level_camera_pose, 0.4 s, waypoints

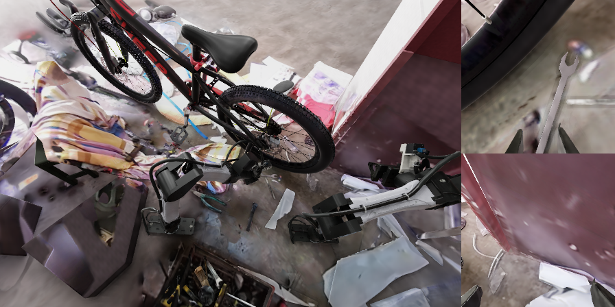R 535 607 312, 8 56 83, 100 -1 -9, 92. L 132 878 413, 61 72 32, 30 17 -94, 28. Camera 916, 0 86 51, 100 0 0
R634652328508556583600499491092 L533719353561572532530517406028

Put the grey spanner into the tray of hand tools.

L535721353560572534532517407029
